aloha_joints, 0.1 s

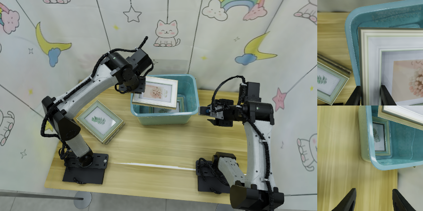R joints -4 54 64 -78 -31 -94, 184 -233 243, 34 50 -79, 92 0 40, 52. L joints -44 98 104 -81 -8 -41, 274 82 245, 27 -7 -96, -4 -100 6, 27. Camera -162 -40 955, 46 3 -89, 7 -100 1
[-0.760, 1.714, 1.816, -1.421, -0.136, -0.709, 0.29, -0.063, 0.949, 1.115, -1.361, -0.548, -1.642, 0.55]

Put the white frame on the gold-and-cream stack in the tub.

[-0.800, 1.796, 1.848, -1.336, -0.140, -0.877, 0.00, -0.063, 0.949, 1.115, -1.361, -0.548, -1.642, 0.55]
